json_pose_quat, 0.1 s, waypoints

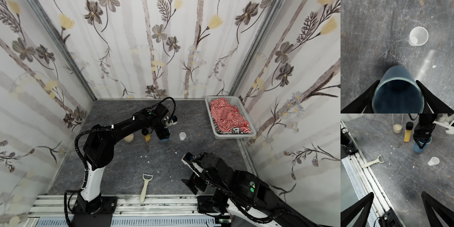R 109 -155 191, 38 54 -75, 81 -58 -1, 95. L 376 -33 81, 17 -34 -93, -90 -43 -1, 73. Camera -58 -60 804, 63 -1 -77, -1 -100 1
{"right": {"position": [0.109, -0.155, 0.191], "rotation": [0.165, -0.832, -0.426, -0.315], "gripper": 0.095}, "left": {"position": [0.376, -0.033, 0.081], "rotation": [0.099, 0.830, -0.524, 0.163], "gripper": 0.073}}

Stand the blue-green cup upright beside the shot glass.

{"right": {"rotation": [0.164, -0.832, -0.424, -0.317]}, "left": {"position": [0.384, -0.039, 0.075], "rotation": [0.106, 0.827, -0.530, 0.154], "gripper": 0.067}}
